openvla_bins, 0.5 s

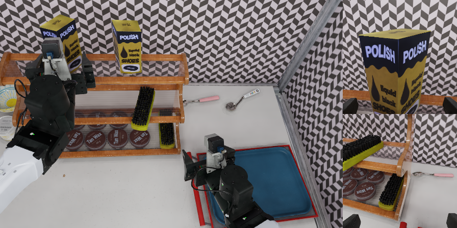R 80 98 800, -34 -62 71, 94 -23 25, 92. L -256 -134 693, -16 -82 55, 98 -8 16, 92. Camera 895, 9 -55 -83

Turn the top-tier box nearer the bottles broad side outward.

128 128 128 128 128 128 252 123 111 139 127 127 127 255
